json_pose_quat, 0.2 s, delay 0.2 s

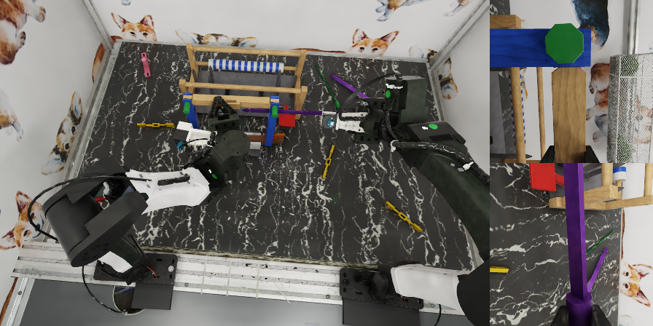R 386 -197 185, 64 28 -71, 74 2 67, 16. L 374 126 212, 95 30 -3, 3 0 100, 20. Camera -33 35 801, 40 3 -92, 8 -100 1
{"right": {"position": [0.386, -0.197, 0.185], "rotation": [0.159, 0.609, 0.697, 0.343], "gripper": 0.016}, "left": {"position": [0.374, 0.126, 0.212], "rotation": [0.410, 0.426, 0.577, 0.563], "gripper": 0.020}}

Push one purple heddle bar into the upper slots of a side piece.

{"right": {"position": [0.393, -0.181, 0.188], "rotation": [0.160, 0.612, 0.693, 0.345], "gripper": 0.000}, "left": {"gripper": 0.000}}
